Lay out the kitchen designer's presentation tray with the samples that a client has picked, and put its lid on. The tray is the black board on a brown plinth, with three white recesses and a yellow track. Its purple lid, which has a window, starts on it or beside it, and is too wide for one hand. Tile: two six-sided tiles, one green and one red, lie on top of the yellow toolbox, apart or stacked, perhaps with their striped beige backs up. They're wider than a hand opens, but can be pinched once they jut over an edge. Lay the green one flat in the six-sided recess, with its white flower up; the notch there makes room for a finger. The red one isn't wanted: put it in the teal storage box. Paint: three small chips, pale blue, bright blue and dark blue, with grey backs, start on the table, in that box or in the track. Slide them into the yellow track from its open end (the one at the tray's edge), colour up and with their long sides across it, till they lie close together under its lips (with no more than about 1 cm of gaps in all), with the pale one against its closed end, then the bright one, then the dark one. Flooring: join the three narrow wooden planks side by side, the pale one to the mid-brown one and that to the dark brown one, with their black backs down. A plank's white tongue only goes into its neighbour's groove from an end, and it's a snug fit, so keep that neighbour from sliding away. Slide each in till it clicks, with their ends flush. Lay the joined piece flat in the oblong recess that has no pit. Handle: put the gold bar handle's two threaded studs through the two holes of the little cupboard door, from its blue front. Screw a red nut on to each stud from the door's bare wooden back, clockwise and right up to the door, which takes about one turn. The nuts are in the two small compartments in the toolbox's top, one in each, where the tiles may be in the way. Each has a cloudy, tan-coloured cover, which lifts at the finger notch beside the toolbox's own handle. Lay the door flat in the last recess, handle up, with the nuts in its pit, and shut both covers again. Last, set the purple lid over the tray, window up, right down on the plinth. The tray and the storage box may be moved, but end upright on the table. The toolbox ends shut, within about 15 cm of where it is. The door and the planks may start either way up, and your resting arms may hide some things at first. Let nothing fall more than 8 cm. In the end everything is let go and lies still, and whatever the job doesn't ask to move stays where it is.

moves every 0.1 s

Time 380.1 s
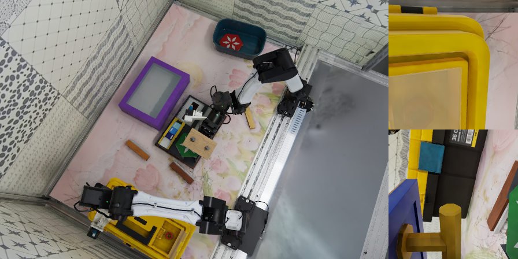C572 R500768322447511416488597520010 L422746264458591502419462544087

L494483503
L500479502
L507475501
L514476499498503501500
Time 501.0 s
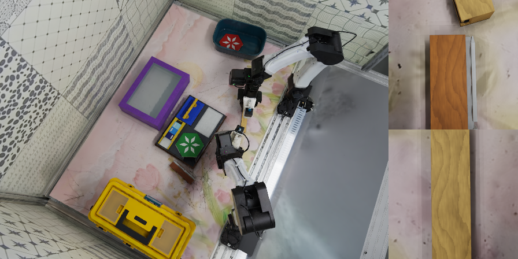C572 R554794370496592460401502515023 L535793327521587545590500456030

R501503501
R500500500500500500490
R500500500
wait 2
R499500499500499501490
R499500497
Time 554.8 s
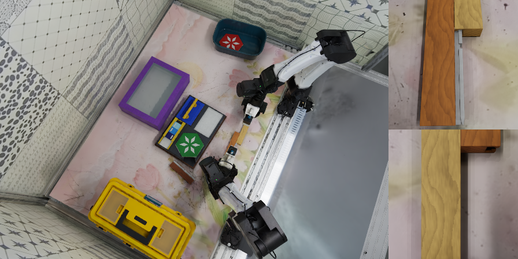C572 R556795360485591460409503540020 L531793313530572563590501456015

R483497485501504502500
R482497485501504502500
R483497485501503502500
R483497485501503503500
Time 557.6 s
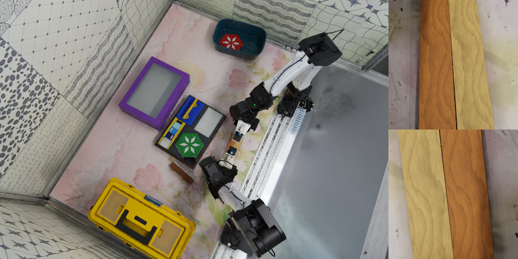C572 R546795343483592465411501546009 L531794312530572562590500457003

R496498492497499502500 L500498503
R496498492497498502500 L500499502
R496498492497498502500 L500498502
R496498492497498502500 L500498502
R496498492497498502500 L500499502
R500494499498498502500 L497495494
R503491507498498501500 L494491486
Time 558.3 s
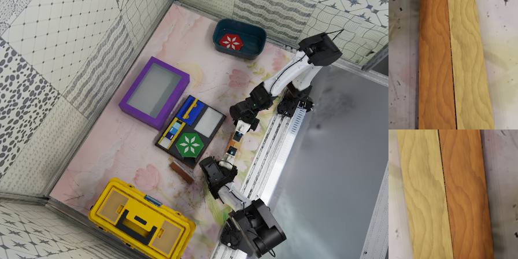C572 R546795343482592465411501546009 L531794312530572562590500456003

R504477508497498501500 L490478483499497499500
R506463508497497501500 L489467481498493499500
R504465501496496501520 L485473480495484497509
R502474494496495500520 L481486475491474495509
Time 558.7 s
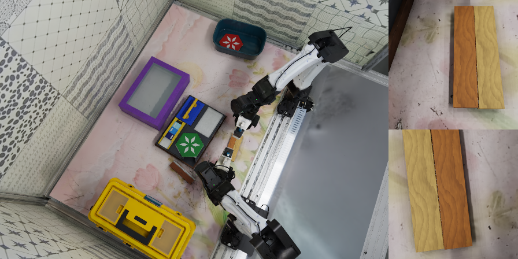C572 R544786343478589461411498545022 L524783309520570568594505467009

R504487492496494498531 L478501470487466492513
R505492491497494497521 L474505470486462492508
R502491489496494498531 L471506470486460493511
R499490487495493499520 L469507469486458494508
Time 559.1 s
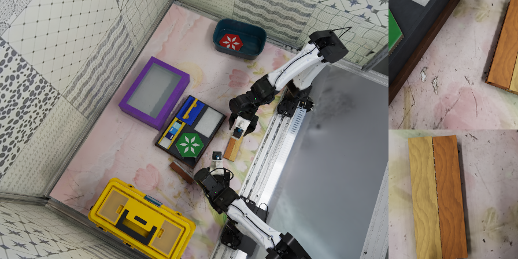C572 R542782340478588457410498543062 L515781302500575566600499501024

R502493490496494499510 L467507469486457494511
R505496494498495498500 L465504470487456495508
R506497497499496498500 L463501470488455496511
R506497498499497498500 L461497471490455498508
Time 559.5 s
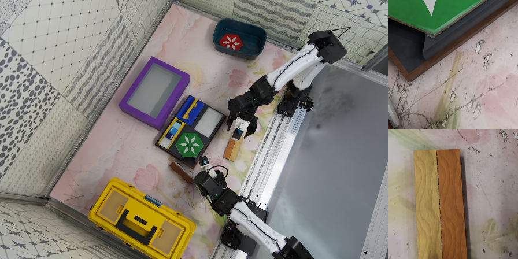C572 R541781338479587455409499541067 L507781295480582554592496540038

R506498499499497498500 L460495471490455499511
R507499500499497498500 L460496470490455499508
R506499500 L470497477492467500500
R504499501 L481498483495478501500
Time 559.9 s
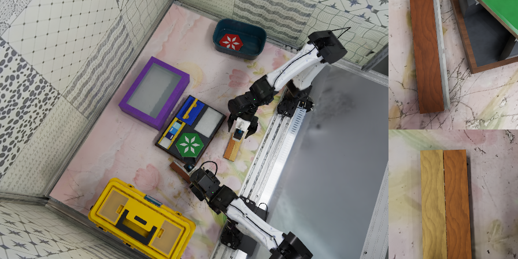C572 R542781338481587454408500539067 L498781289467587537572498569047

R503498501 L490498488496487502500
R501498501 L492497491498492502500
R499498501 L494496493498494502500
R498497501 L494496494498496502500
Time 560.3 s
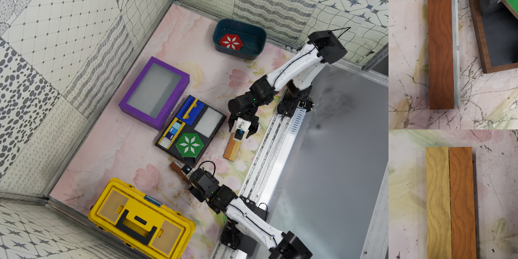C572 R543782338483587454407501538067 L497781288465587534567499574047

R499497500 L495496495498497502500
R499497500 L497497497
R499498500 L499499498
hold
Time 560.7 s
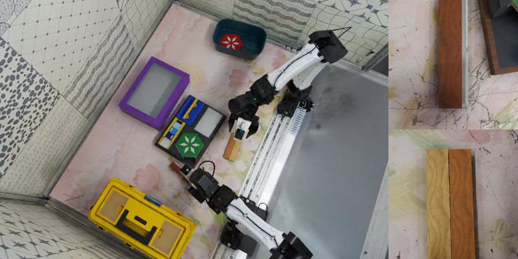C572 R543781338482587453407501538067 L496780286462587532566501575047

hold
hold
hold
L492510507503501503500
L485521513505501506500
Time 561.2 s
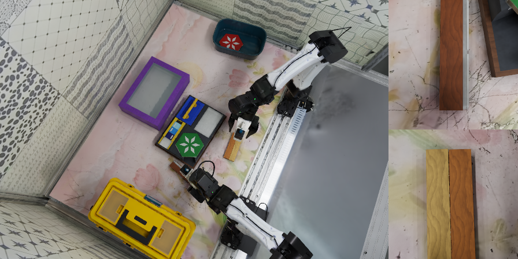C572 R543781338482587453407501538067 L495781287461586533565501576047

L483530516505501506500
L485534515504501504500
L487524513502501502500
L489516511501501500500
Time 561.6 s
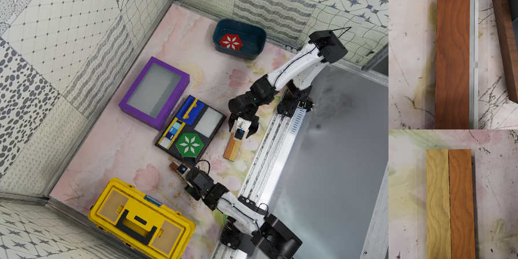C572 R543781338482587453407501538067 L492792290462587531565501576047

L492508508
L495503506
L496498506502502502500
L497498505502502502500
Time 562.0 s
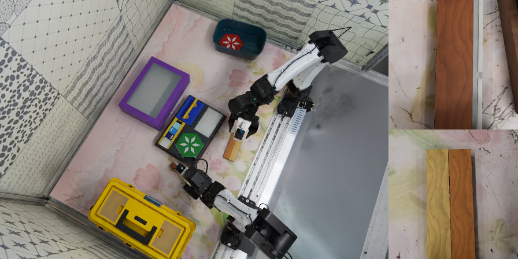C572 R543781338482587453407501538067 L490793290462587530564501577047

L498499503
L499500503
L500500502
hold
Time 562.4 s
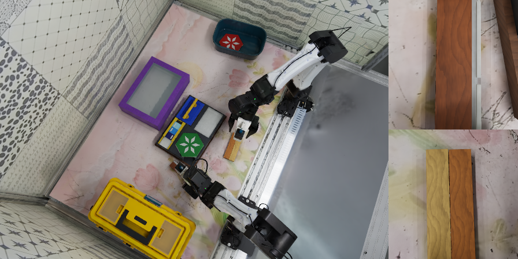C572 R543781338482587453407501538067 L490793291461587531565502576047

L501502500
L502502500
L502502499
L502502499
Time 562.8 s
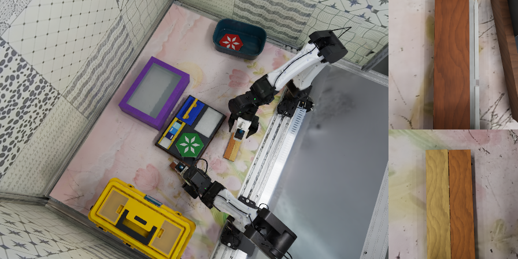C572 R543781338482587453407501538067 L490793291461586532566501575047

L502502499
L501502499
L502502499
L501502499
L501501499
L501501499
L501501499
L501501499
L501501499
L501501499
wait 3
R493513489499500502500 L501500499500500500460
R487525477499500504500 L501500499500500500460
R486534476 L501488499500500500471
